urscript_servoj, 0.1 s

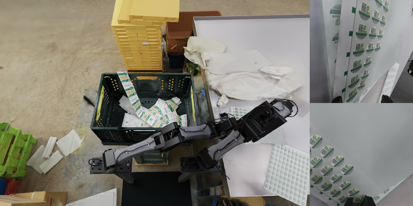R joints -60 115 80 -51 1 -10, 189 -556 73, 3 -4 -100, -77 -64 0, 16. L joints -75 165 137 -8 7 -86, 169 -467 35, 9 -81 -58, 7 -58 81, 45. Camera -158 1 1008, 48 0 -88, -1 -100 -1
servoj([-1.0547, 1.9998, 1.3878, -0.8977, 0.0092, -0.1831]) # right
rq_move(212) # right
servoj([-1.3010, 2.8732, 2.3997, -0.1361, 0.1215, -1.4960]) # left
rq_move(130) # left

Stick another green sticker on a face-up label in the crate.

servoj([-1.0641, 1.9852, 1.4276, -0.9334, 0.0084, -0.2067]) # right
rq_move(219) # right
servoj([-1.2965, 2.7769, 2.3243, -0.1186, 0.1222, -1.4966]) # left
